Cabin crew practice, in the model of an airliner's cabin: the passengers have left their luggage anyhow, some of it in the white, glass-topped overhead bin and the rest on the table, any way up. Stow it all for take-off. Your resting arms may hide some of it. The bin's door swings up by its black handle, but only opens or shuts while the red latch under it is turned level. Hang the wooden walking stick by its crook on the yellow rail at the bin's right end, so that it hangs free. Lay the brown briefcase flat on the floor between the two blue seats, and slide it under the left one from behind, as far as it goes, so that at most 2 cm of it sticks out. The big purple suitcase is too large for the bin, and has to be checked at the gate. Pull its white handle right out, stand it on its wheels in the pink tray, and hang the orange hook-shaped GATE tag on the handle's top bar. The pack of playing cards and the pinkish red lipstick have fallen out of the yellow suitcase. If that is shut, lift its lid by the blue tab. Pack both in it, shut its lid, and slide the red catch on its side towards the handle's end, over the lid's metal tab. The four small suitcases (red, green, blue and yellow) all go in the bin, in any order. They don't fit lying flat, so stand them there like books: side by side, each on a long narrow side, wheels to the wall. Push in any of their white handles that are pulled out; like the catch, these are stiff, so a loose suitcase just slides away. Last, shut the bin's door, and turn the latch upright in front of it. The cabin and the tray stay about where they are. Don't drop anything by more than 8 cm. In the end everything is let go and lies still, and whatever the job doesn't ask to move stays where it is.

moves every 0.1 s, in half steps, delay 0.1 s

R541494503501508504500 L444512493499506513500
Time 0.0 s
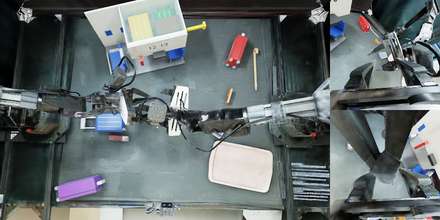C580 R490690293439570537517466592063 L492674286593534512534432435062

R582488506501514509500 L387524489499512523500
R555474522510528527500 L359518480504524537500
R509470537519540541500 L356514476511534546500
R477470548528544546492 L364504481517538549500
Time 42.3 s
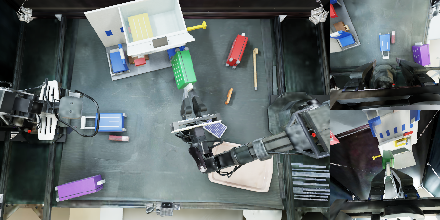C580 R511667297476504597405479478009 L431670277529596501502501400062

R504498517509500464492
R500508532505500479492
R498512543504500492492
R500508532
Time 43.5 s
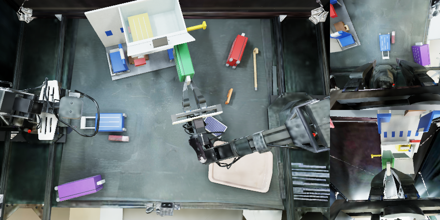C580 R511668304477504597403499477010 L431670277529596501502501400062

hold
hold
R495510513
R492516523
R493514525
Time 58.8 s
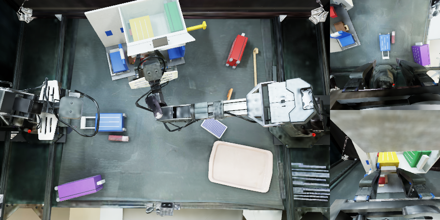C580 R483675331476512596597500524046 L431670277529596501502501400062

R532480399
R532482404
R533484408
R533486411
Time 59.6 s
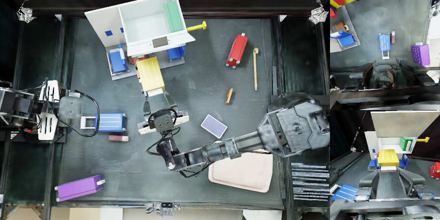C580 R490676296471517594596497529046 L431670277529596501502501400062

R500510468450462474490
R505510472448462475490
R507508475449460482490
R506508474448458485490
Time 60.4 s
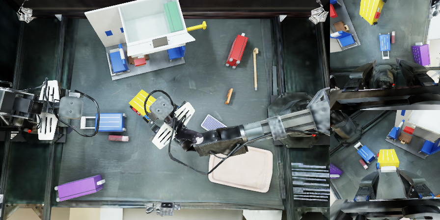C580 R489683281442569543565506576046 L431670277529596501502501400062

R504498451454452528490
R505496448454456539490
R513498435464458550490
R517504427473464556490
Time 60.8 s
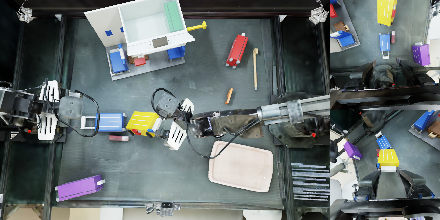C580 R489685271424565504534534588046 L431670277529596501502501400062

R519506433490474551490
R518504463500494539490
R520512473512506541490
R527530466524512542490
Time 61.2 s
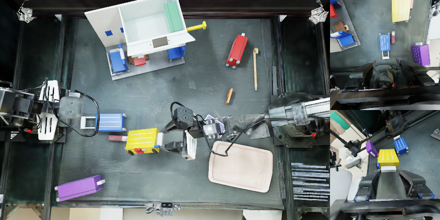C580 R490686260410541488507542591046 L431670277529596501502501400062

R535546456536514541490
R537552459546518531490
R534554471553522524490
R526562489546522514490
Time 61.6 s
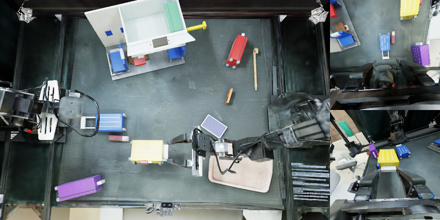C580 R495691250402521500504520598046 L431670277529596501502501400062

R518564497536520509490
R507574507520514501490
R504584512508510494490
R502556513502506496490
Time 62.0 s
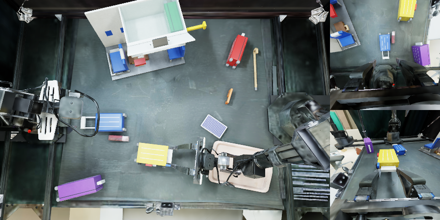C580 R498703248402517511512501599046 L431670277529596501502501400062

R502524510
R502506510
R501502509
R501502509
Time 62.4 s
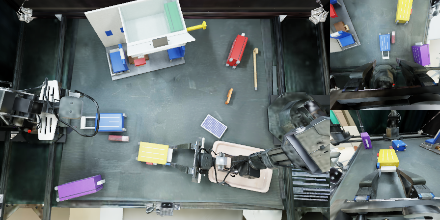C580 R498708248402518513513500599046 L431670277529596501502501400062

R500500507
R500502507
R500500507
R502500506
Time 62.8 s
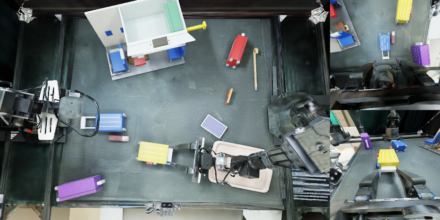C580 R498708249402517513513500599046 L431670277529596501502501400062

hold
R502502503
hold
R502502503
hold
R500508500501500502490
R500514500501502504490
R500512500
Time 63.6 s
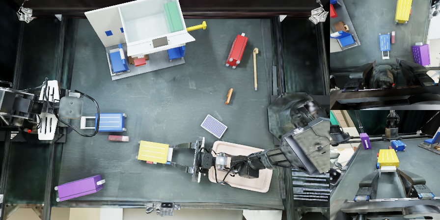C580 R498709249402517514514500599046 L431670277529596501502501400062

R496508498
R495510493
R495512493
R497512492
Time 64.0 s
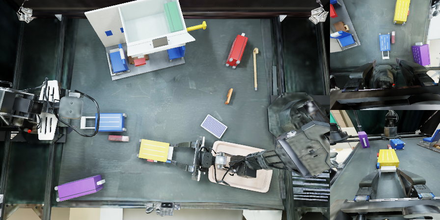C580 R498712250402516515515500599046 L431670277529596501502501400062

R497508492
R497504492
R499506491
R498504494
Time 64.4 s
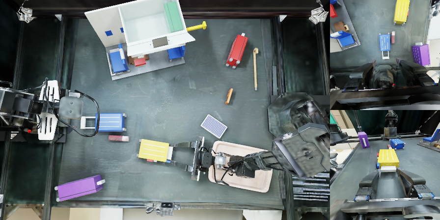C580 R498712250402515515516501599046 L431670277529596501502501400062

R499504491
R500504493
R498502494
R500502493
R501502494
R502502496
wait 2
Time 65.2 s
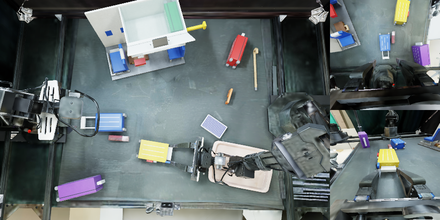C580 R498713250402515515515501599046 L431670277529596501502501400062

hold
hold
hold
R500500503500500500514
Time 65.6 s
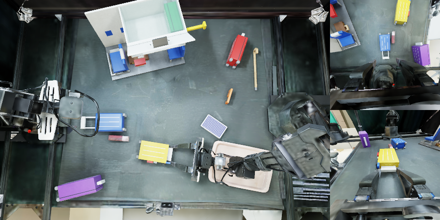C580 R498713249402515515515501599046 L431670277529596501502501400062

R498500501500500500514
R500496503501500502509
R498496504
R498496504
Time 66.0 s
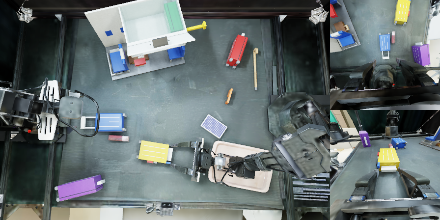C580 R498713249402516514514500599057 L431670277529596501502501400062

R498498504
R518494497
R536488489500498503500
R552480476500498503493
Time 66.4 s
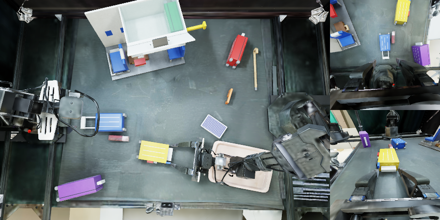C580 R499713249402515514514500599057 L431670277529596501502501400062

R553470468500498503493
R547456462499498506467
R540448460500500507470
R526454472500502507483
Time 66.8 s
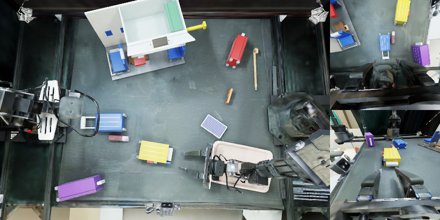C580 R508709243402513513513499599032 L431670277529596501502501400062

R517464486
R507478500
R503488505
R503492505
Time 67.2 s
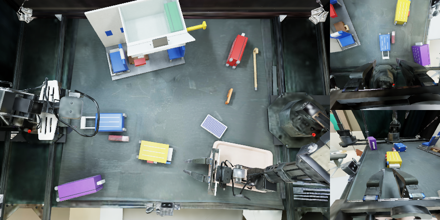C580 R510704239402511513513499599023 L431670277529596501502501400062

R504492502
R503492500
R502492503
R501496502
hold
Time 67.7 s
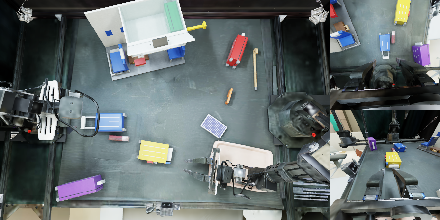C580 R510703240402511514514500599023 L431670277529596501502501400062

hold
hold
R482512503498502501500
R467522509
R467522509
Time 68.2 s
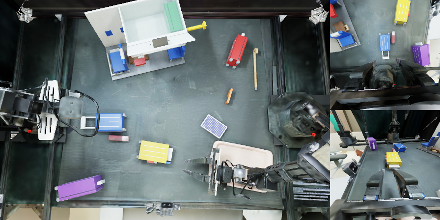C580 R510703240401511513513500599023 L431670277529596501502501400062

R464522511
R466522507
R465520505
R473518507
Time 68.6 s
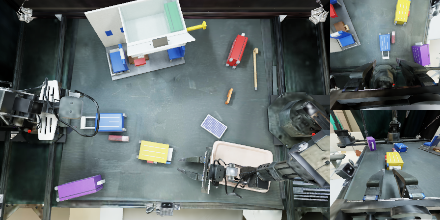C580 R504706241401510514514500599023 L431670277529596501502501400062

R476514504
R478510503
R476510504
R476510504
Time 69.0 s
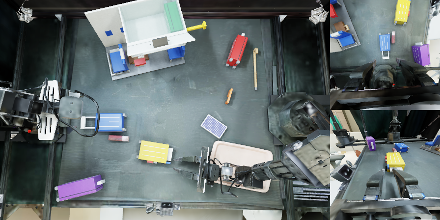C580 R501707241401510514514500599023 L431670277529596501502501400062

R476510504
R476510504
R482508505
R487508506
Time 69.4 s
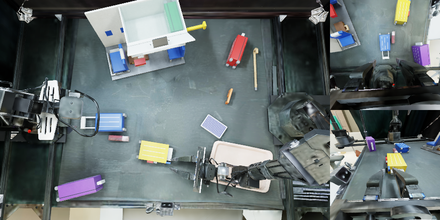C580 R498707241401510514514501599023 L431670277529596501502501400062

R493508505
R493508505
R493508505
R495506503
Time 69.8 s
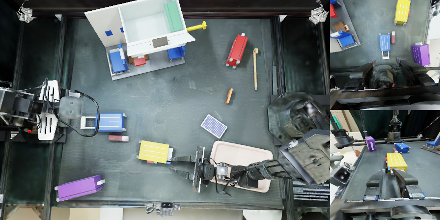C580 R498708241402510514514501599023 L431670277529596501502501400062

R497504502
hold
hold
hold
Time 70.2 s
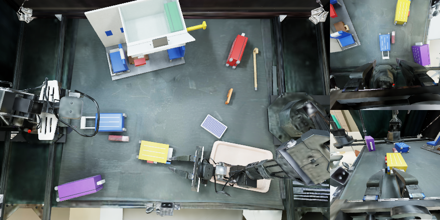C580 R497708242402510514515500599023 L431670277529596501502501400062

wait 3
R500500500498500501477
R500500500498500501478
R500498500498500501491
hold
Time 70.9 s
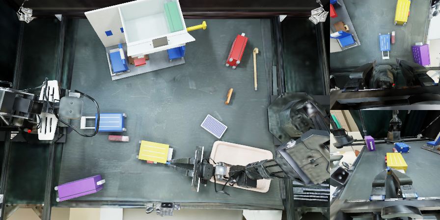C580 R497708242402510514514500599005 L431670277529596501502501400062

hold
hold
R500492503484500502496
R499484506468500503496
R502478506459500504496
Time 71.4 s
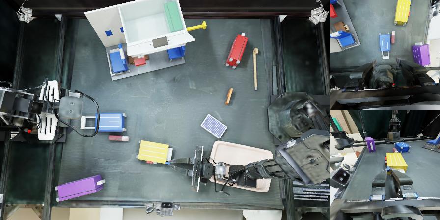C580 R497708242401510514514507599006 L431670277529596501502501400062

R504478509459500504496
R504480509462500505496
R505480511462500505496
R506480513461500503496
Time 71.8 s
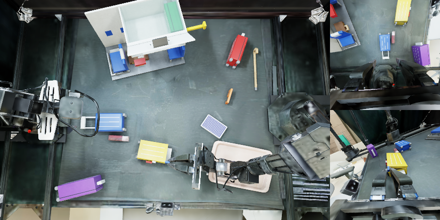C580 R496704243401509512514532594006 L431670277529596501502501400062

R508480514462500502496
R506480515462500505496
R509482516462500505496
R508484519463498504496
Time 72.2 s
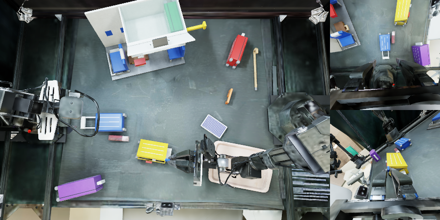C580 R496701245401508510512556582006 L431670277529596501502501400062

R508482519463498504496
R507484520462500505496
R508486519463500506496
R508486521465500505496
